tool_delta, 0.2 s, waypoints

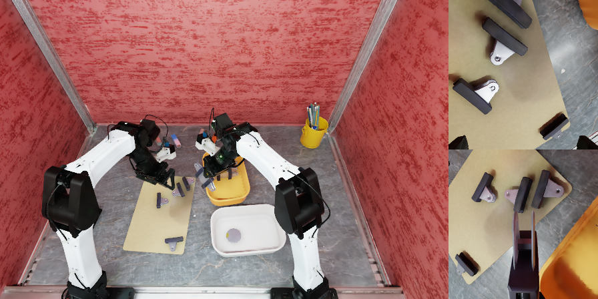R -52 728 488, -50 86 1, 66 38 65, 7. L -210 759 466, 30 95 -12, 85 -32 -42, 79. Camera 888, 0 77 63, 100 0 0

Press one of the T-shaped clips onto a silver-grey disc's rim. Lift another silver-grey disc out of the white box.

R477540486477479445493 L498447511528490538501
